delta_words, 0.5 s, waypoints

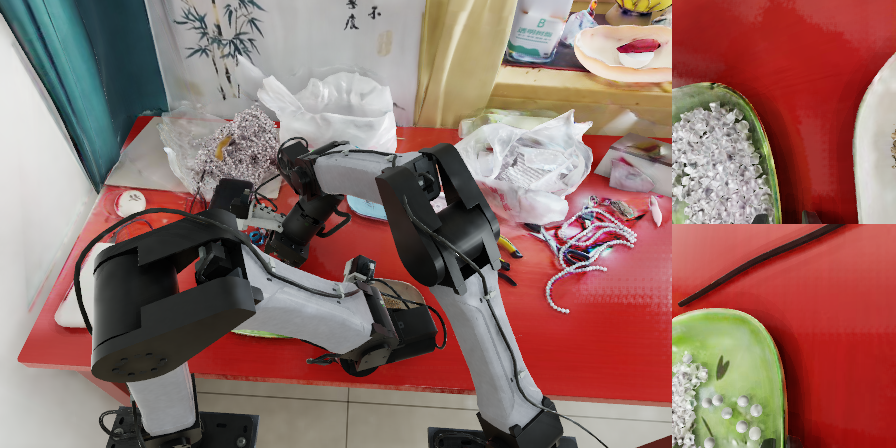R -121 674 403, -59 72 -37, 0 46 89, 6. L -17 677 317, -26 75 61, 88 44 -16, 17. Camera 699, 0 80 60, 100 0 0

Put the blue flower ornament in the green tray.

R right 2 up 17 away 2 tipaway 0 open 29 L left 34 up 39 near 15 tipaway 1 tipleft 1 close 1
